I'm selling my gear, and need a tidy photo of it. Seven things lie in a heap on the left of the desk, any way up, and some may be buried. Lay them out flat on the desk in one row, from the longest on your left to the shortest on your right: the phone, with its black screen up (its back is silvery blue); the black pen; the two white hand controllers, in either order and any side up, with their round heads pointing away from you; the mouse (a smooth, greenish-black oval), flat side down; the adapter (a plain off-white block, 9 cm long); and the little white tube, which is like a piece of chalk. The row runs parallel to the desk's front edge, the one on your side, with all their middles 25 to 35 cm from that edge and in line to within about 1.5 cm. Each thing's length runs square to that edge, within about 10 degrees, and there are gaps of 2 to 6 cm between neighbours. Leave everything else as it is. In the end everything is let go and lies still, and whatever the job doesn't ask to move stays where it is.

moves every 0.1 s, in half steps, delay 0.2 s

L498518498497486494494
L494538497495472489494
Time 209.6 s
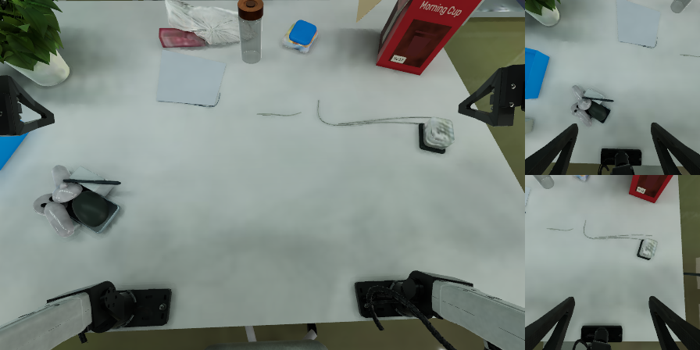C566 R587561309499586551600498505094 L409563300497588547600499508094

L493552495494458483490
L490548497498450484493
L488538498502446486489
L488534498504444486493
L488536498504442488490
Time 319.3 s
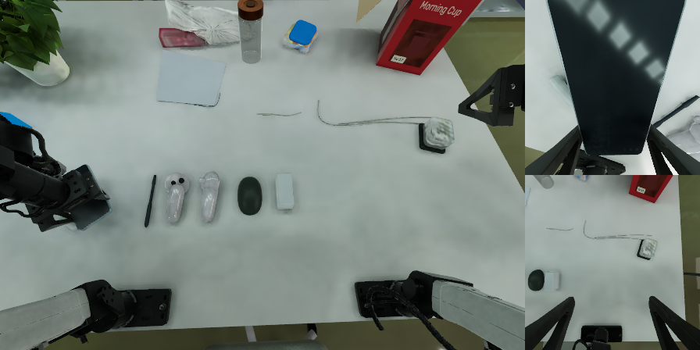C566 R587561309499586551600498506094 L398625283501600501580498560079

L523520495502566502490
L521522497504566503490
L520522499504566503490
L520528501504558503490
L522532503504550503490
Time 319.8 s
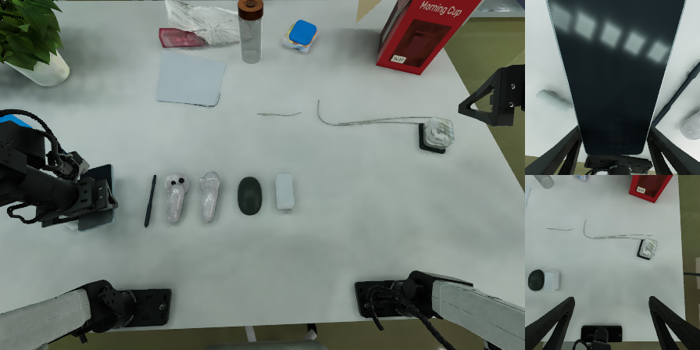C566 R587561309499586551600498506094 L402626281502600500596499528079

L518538502504534501490
L514540502504522501490
L510540503504514501490
L509538505504512501490
L510538503502510500490
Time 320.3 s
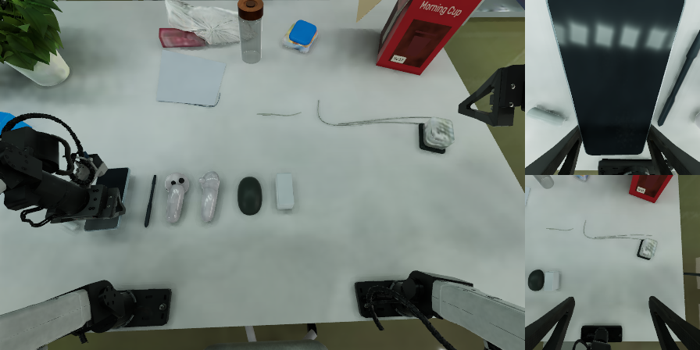C566 R587561309499586551600498506094 L404630281501600501599499510079

L510540501500508500490
L512542500500508498490
L510542497498506498490
L510536497
L510530497
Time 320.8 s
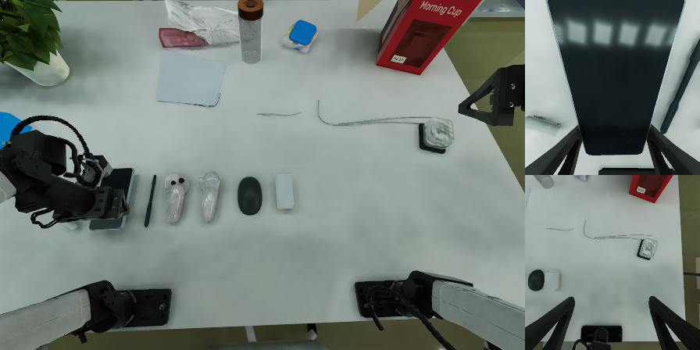C566 R587561309499586551600498506094 L405633282500600502600499509079

L510528497
L509526495
L509526493
L509526491496504497490
L509522493
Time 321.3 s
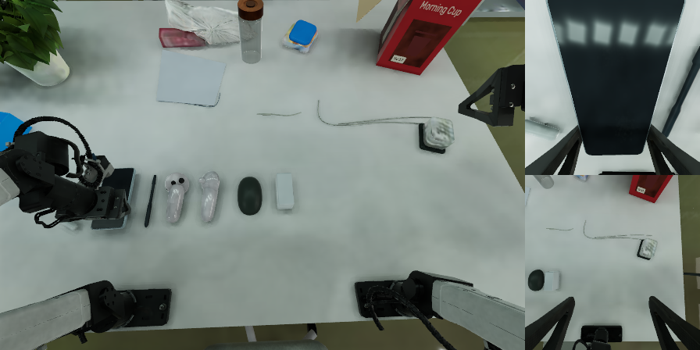C566 R587561309499586551600498506094 L405634283500600503600500508079

L506512499
L501504504
hold
hold
hold
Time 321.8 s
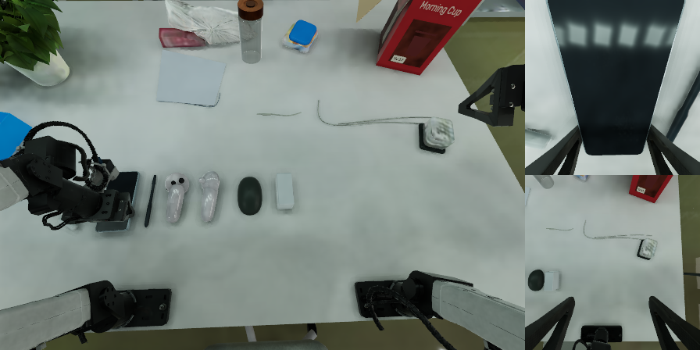C566 R587561309499586551600498506094 L406636282501600502600499507079

L503502496
L501502496
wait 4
L500500498500500500517
L500500498500500500517
L500500500500500500513
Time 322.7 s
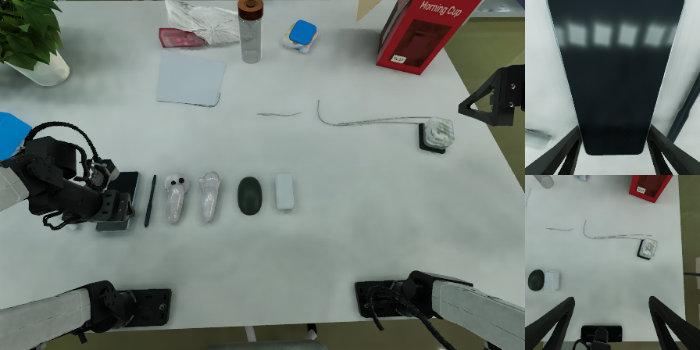C566 R587561309499586551600498506094 L406636282501600502600499507080

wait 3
L500478498
L500456498
L497438495502488502500
L490424497503476505500
L479428491505460507500
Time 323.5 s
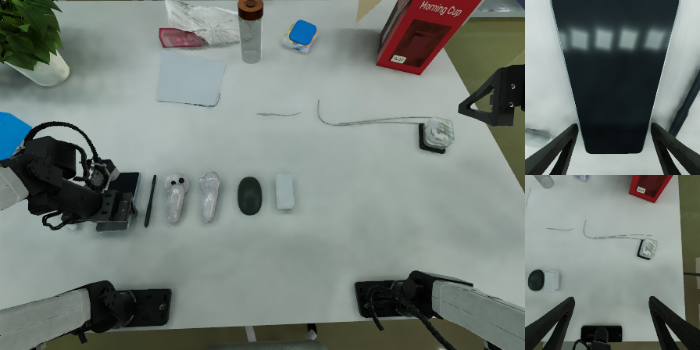C566 R587561309499586551600498506094 L406635282501600501600499506094

L470440482503450506500
L463454475503442506487
L459460476503436508487
L454462480507434509482
L452464481509434509489
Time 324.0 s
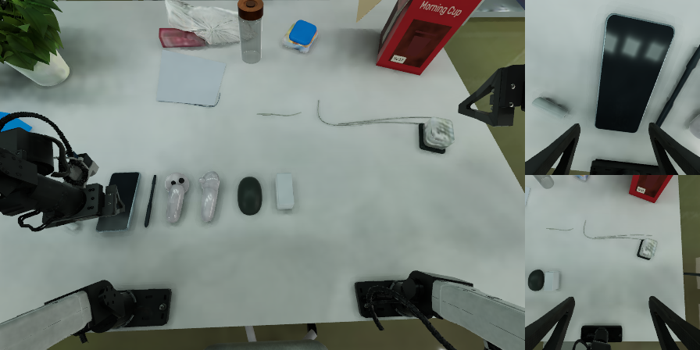C566 R587561309499586551600498506094 L402627280497600505595501530081

L444466480511434510483
L442468480511434512489
L442470480511438510483
L446472484511446510489
L451474489511454510494
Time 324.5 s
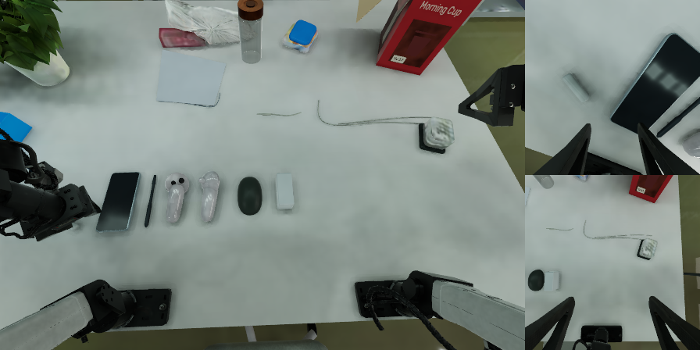C566 R587561309499586551600498506094 L395624277492600507580502559058

L462476497511466510500
L466474499511470512489
L466474499511472512489
L462474499511472512494
L462476499511472512500
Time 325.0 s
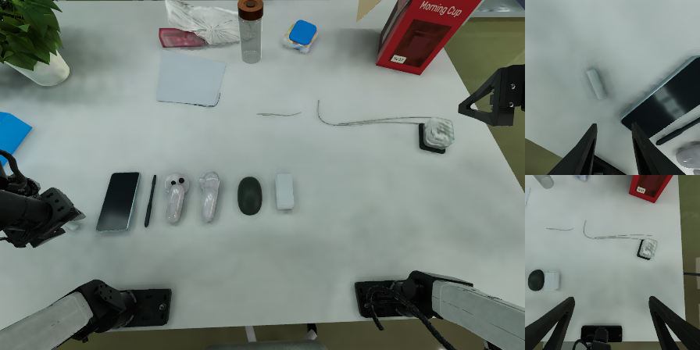C566 R587561309499586551600498506094 L390624273490599506566502576039

L462476501511474512500
L461476503513474512500
L465476503511478512500
L471476506511484512500
L477476507509488511500
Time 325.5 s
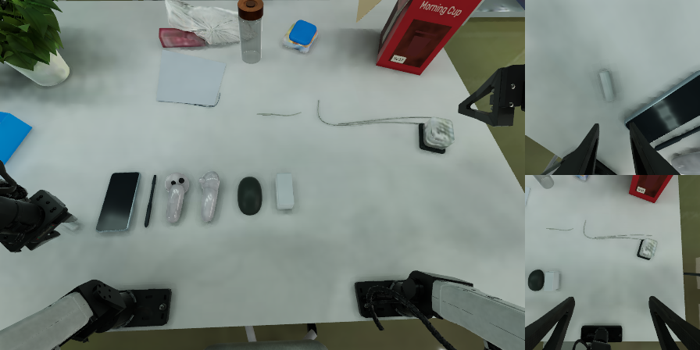C566 R587561309499586551600498506094 L387624272489599507557501582039

L477476507509490511500
L479476507509490511500
L479476507507490511500
L481480507507492509500
L483484506505494507500
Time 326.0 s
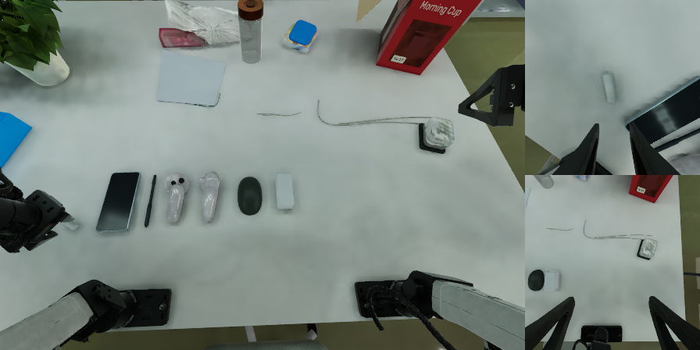C566 R587561309499586551600498506094 L385623272487599508555501584039

L489490505503496505500
L494494503
L497496504
hold
hold
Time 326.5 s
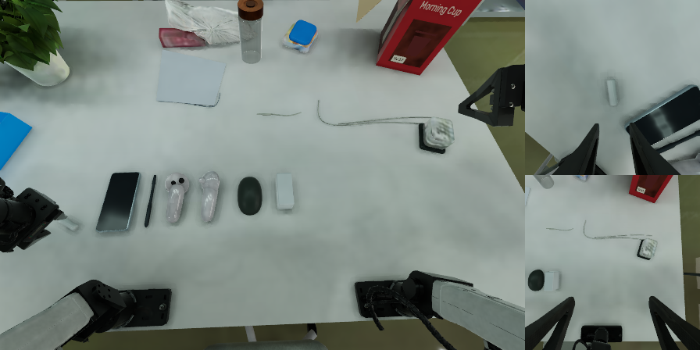C566 R587561309499586551600498506094 L383621273483598510552500586039

hold
hold
L491516505500492498500
L481532509500482498500
L476550511498484498500
L481562507496488497500
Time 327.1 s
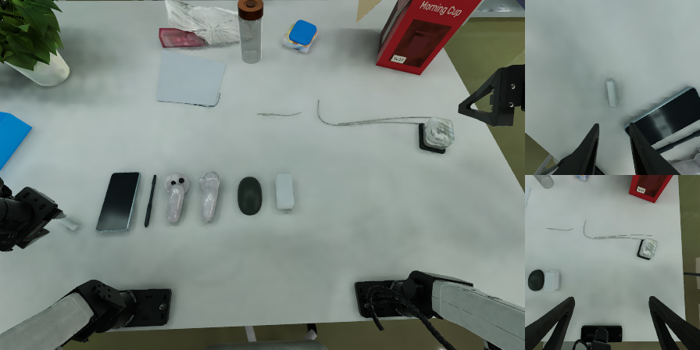C566 R587561309499586551600498506094 L382621274482598511550500587039

L488564502496494497500
L495562493497496495500
L500552488495496495500
L504548488495498495500
L508546489495500495500
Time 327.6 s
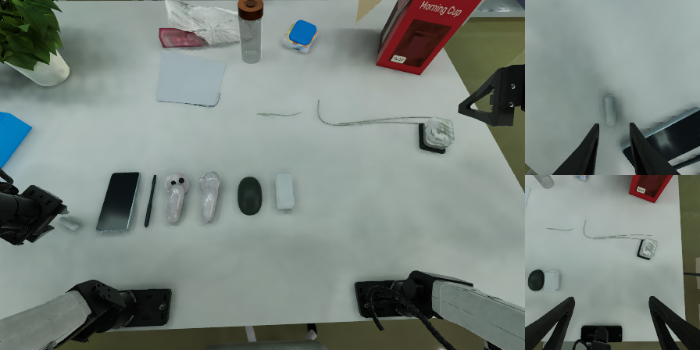C566 R587561309499586551600498506094 L378628276481598511545499589039

L510550485493500493500
L510550483493500493500
L510550483493500493500
L510548483493500493500
L512544484491500493500
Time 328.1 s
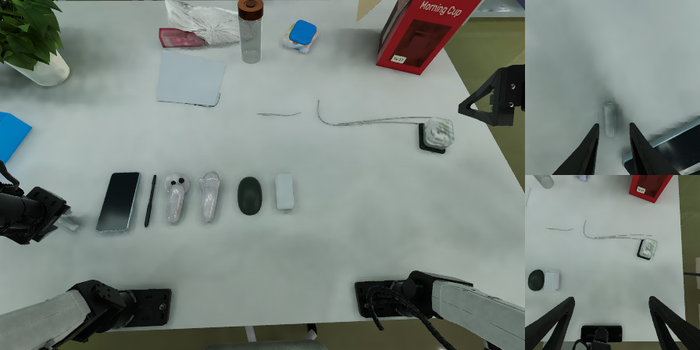C566 R587561309499586551600498506094 L377631277480597512545499589039

L515538482491500493500
L515534480491500493500
L517532480491500491500
L517532478491500491500
L517532478491500491500
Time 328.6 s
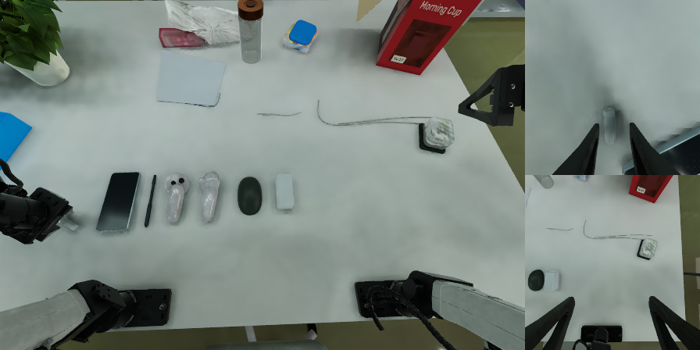C566 R587561309499586551600498506094 L376633278479597512545499589039

L517526480493500493500
L510514489497502495500
L505504497
hold
hold
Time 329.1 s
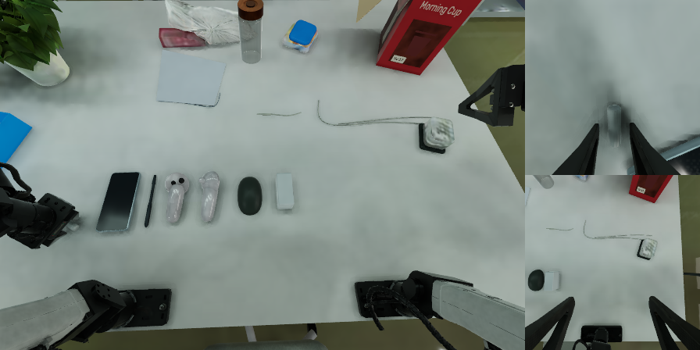C566 R587561309499586551600498506094 L378636275483598508544500590039

hold
L502502500500502498461
L502502500500502498461
L502502500500500498484
L502500502500500498487
L502502500500500498487
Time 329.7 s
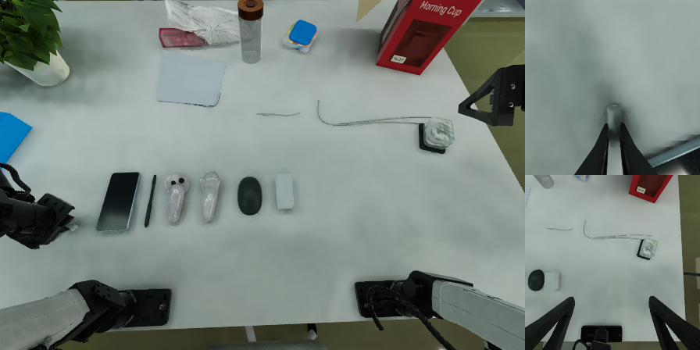C566 R587561309499586551600498506094 L378636275482598508544500590015

L502500502500500498487
L502478500
L502456500
L500434502
L497414504
L497424504
L502446498
L507470493
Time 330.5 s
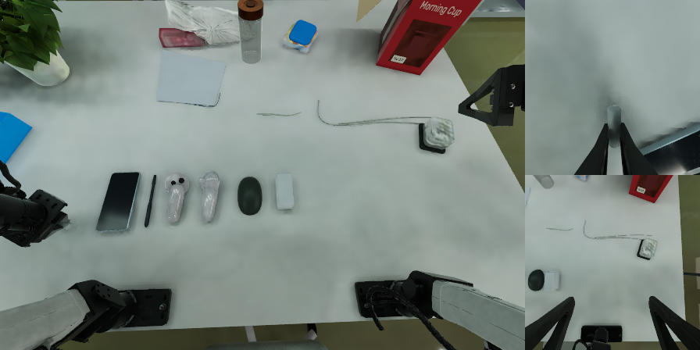C566 R587561309499586551600498506094 L377631276483598508544501590015

L505476495
L502474500
L497474504
L497480506
L497490504
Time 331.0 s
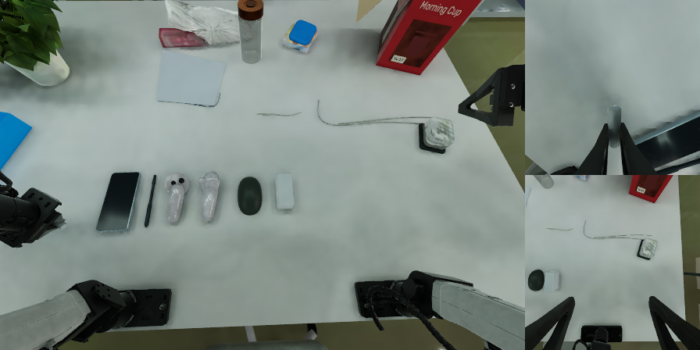C566 R587561309499586551600498506094 L378627275484598507544501590015

hold
hold
hold
hold
L525484506498506500490
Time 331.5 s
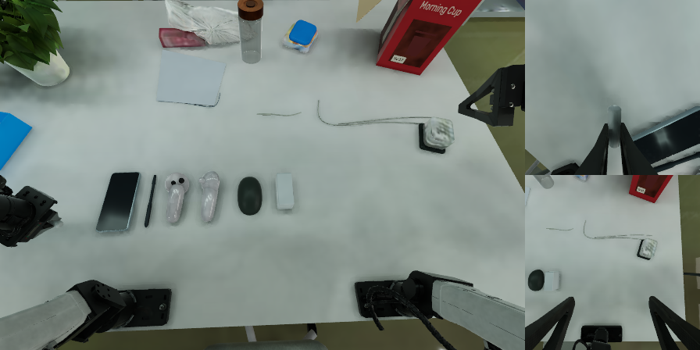C566 R587561309499586551600498506094 L378625275483598508544501590015

L551466509498512500490
L575456512496516497490
L587456510495516495490
L590466504491514493490
L568482493491508495490
L568490491491506495490
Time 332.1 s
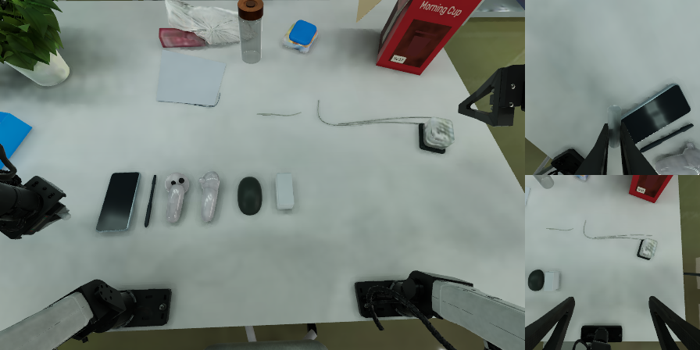C566 R587561309499586551600498506094 L388618279484598511554499584015

L574494494490506497490
L589496500490512497490
L565496499492506499490
L561498498494504499490
L567498499494504499490
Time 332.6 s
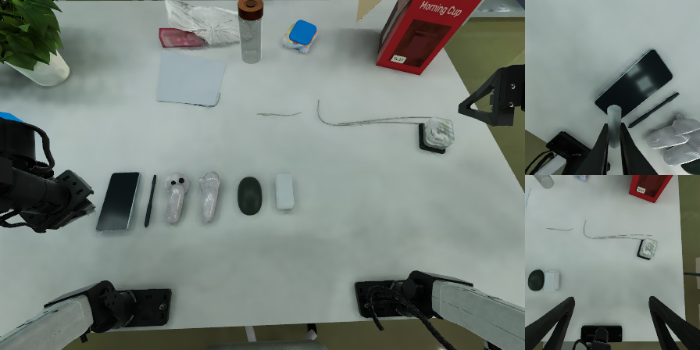C566 R587561309499586551600498506094 L406616280490599509566500576015

L582500503494510499490
L561500500494504499490
L561502500494502499490
L566504501494504499490
L584506503492510499490
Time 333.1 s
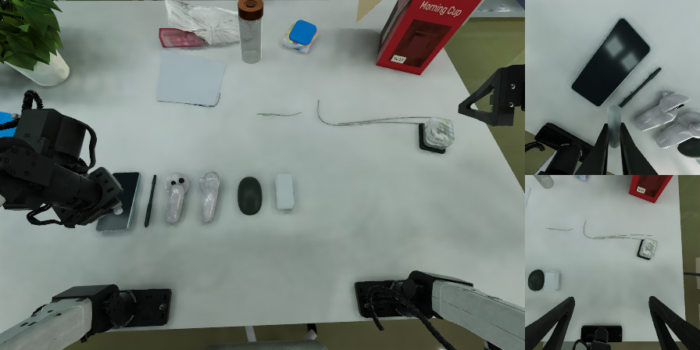C566 R587561309499586551600498506094 L419615282492599509571499570015

L562510502490504499490
L562510502490502499490
L568510501490504499490
L586510504490510499490
L566512501490506499490
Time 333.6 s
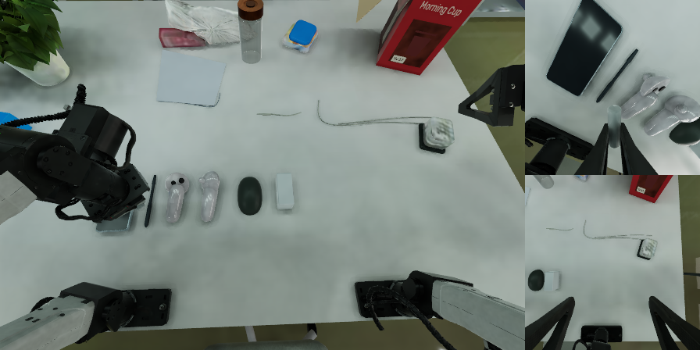C566 R587561309499586551600498506094 L432614284495599509577499563015

L566514501492506499490
L570512502492506499490
L588512506492512499490
L568512505492508499490
L568514505494508499490
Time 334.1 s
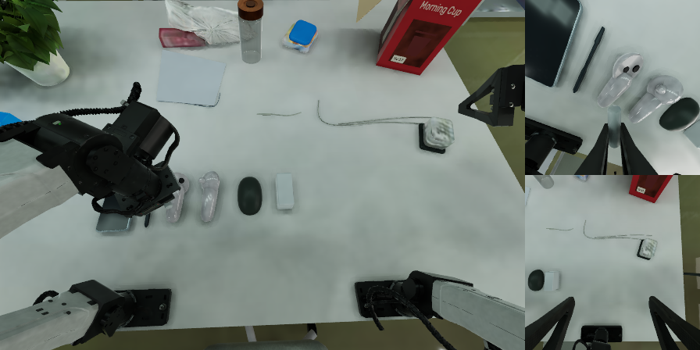C566 R587561309499586551600498506094 L448614286497600507583498555015

L572514506494508497490
L590514508494512497490
L572516506494508497490
L572516508496508497490
L578516509496510497490
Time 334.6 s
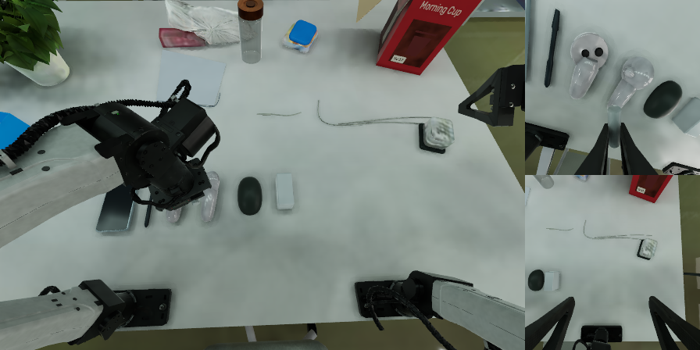C566 R587561309499586551600498506094 L462614288500600505588497547015

L593516513496514497490
L576518508496512499490
L572520506496510499490
L576518506496512499490
L592518509496514497490
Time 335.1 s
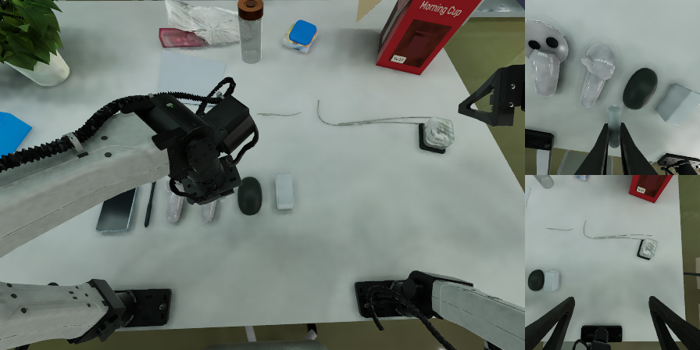C566 R587561309499586551600498506094 L478613290504600505592495538015

L572522502494512499490
L569524499494512501490
L573524500494514501490
L587524502494518501490
L565528495494514503490
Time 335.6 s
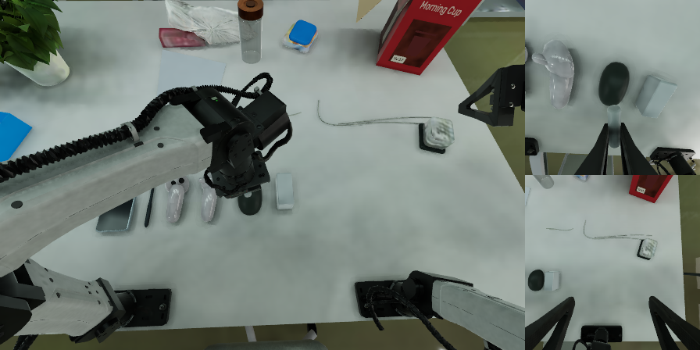C566 R587561309499586551600498506094 L492613293508600506595491530015

L562528490491516505490
L564528491491518507490
L583528497493520505490
L564532491493518507490
L558538486491520507490
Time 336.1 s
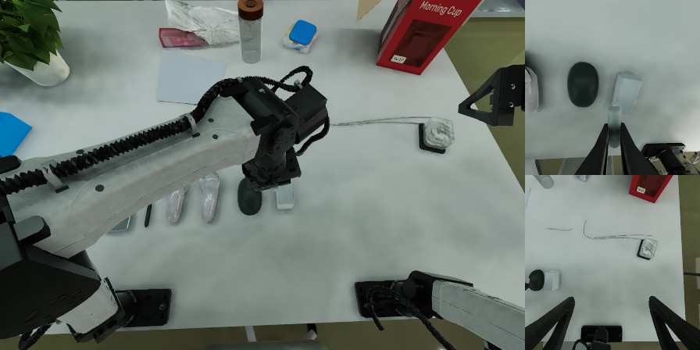C566 R587561309499586551600498506094 L510612297513599507597486521015

L560542488491522507490
L578542492493524505490
L562546488493522507490
L543570482491518509490
L527590479490512513490
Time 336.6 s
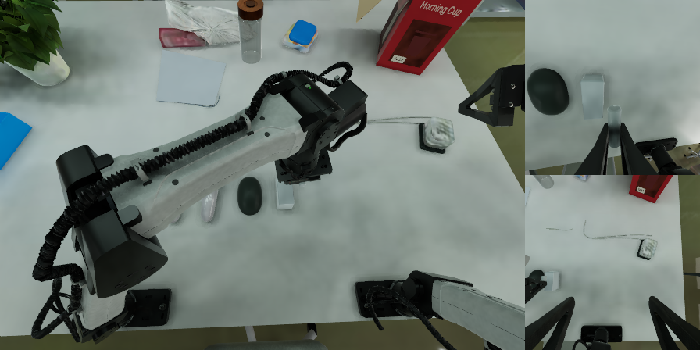C566 R587561309499586551600498506094 L525613300517598506598482511015

L526598485490510511490
L532598488493510507490
L530572490497508504490
L527562494500508500490
L521560493500506500490
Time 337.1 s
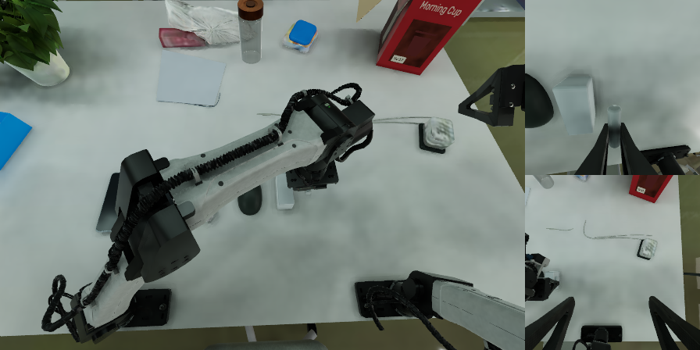C566 R587561309499586551600498506094 L528623298512599501599488508015

L517568492498506502490
L512574487497506506490
L510574487495506505490
L508576485495506507490
L506580485495506507490
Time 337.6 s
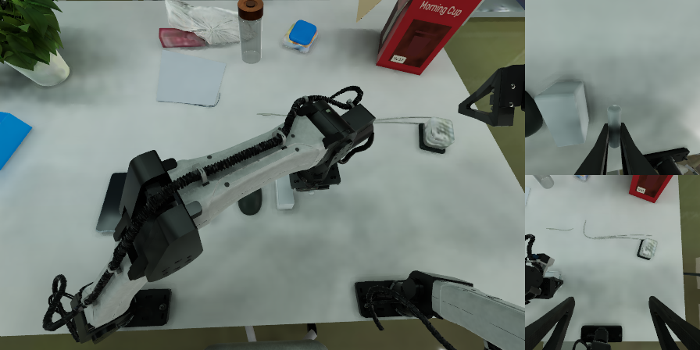C566 R587561309499586551600498506094 L530624299515599503599485507015

L504580484495506507490
L504574482495506507490
L504566484495506507490
L504560484495506507490
L504560482495506507490
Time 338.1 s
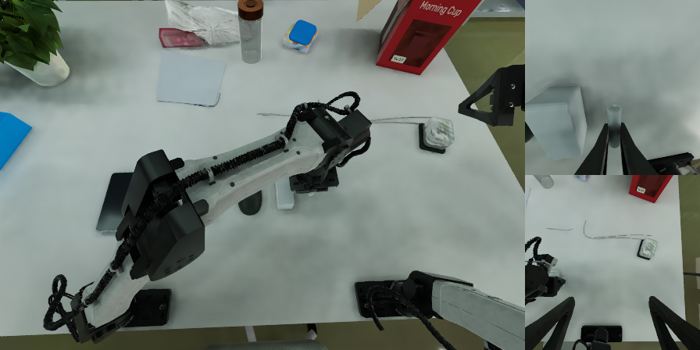C566 R587561309499586551600498506094 L530628299515599503599485507015

L504558482495506507490
L504558482495506507490
L500552484495504507490
L499532490
L500510498
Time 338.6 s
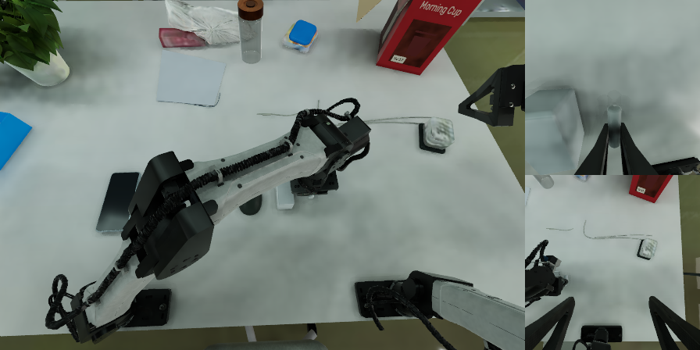C566 R587561309499586551600498506094 L531634298512599501599488505015

hold
hold
L502500500500500498524
L500500502500500498524
L500500500500500500520
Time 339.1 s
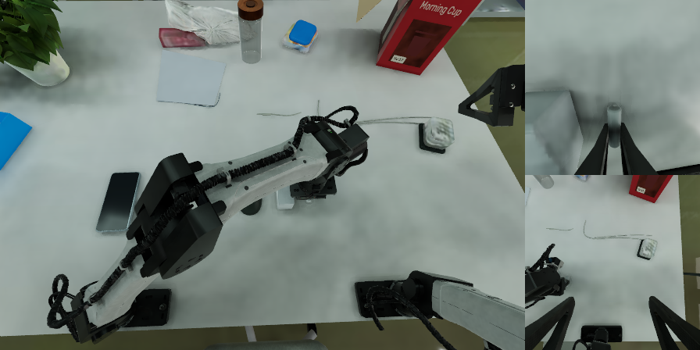C566 R587561309499586551600498506094 L530635297512599501599488505017

L500496500
L500494502
L500494502
L498472502
L496452501
L492432501
L486418498
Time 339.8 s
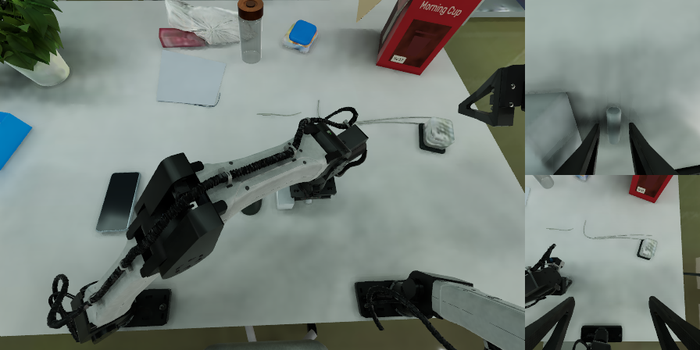C566 R587561309499586551600498506094 L531635298513599501599487505038

L480412495
L475406494
L463392493501498504500
L450378493505498505500
L418364495511498508505
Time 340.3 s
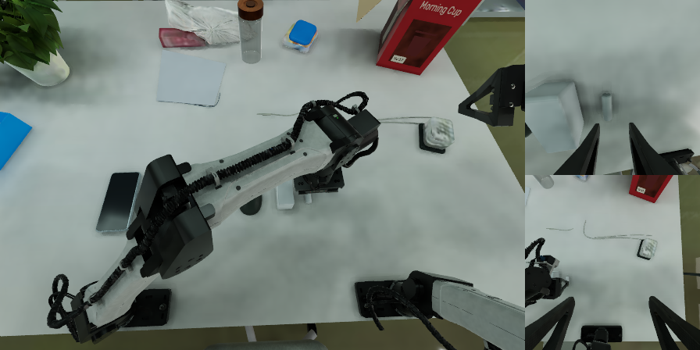C566 R587561309499586551600498506094 L532624298514599501599486504038

L389350497517496506505
L403370501518496504508
L396400508517494506506
L397436514517494508500
L384456510514494514500
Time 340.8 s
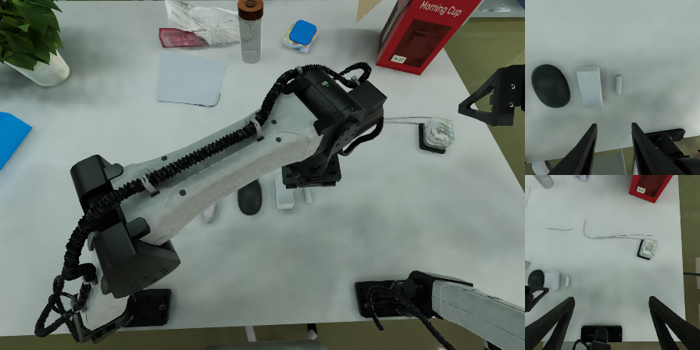C566 R587561309499586551600498506094 L522604296515599506599485503047

L409452518517496506500
L416436523520496501506
L412434522522498499506
L400436521522496501500
L415442519522496501500
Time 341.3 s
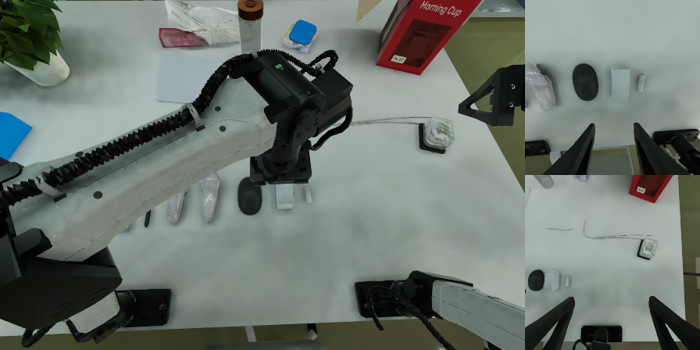C566 R587561309499586551600498506094 L507602295507599507600493504051

L417442519522496501506
L413446518522498501506
L399446516522496503500
L413448518520496503500
L413446516522498501506
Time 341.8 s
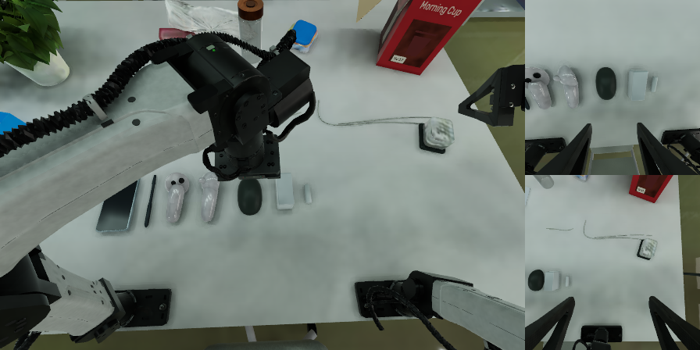C566 R587561309499586551600498506094 L492596295506599513600493504058

L410450512522498503506
L394450510520496505500
L414450510520496505500
L412450508520498505506
L405456503517498508506
